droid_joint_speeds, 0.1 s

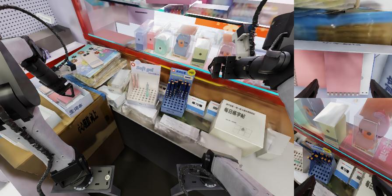R joints -18 53 65 -49 -14 -11, 277 -276 196, 82 0 -58, 0 -100 0, 93. L joints 28 104 88 -67 10 58, 334 375 24, 18 -10 -98, -51 -86 0, 84. Camera -82 2 454, 65 -2 -76, -2 -100 1

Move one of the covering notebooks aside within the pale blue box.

[0.00, 0.00, 0.00, 0.00, 0.00, 0.00, 0.00, 0.01, 0.01, -0.09, 0.09, 0.00, 0.01, 0.10]
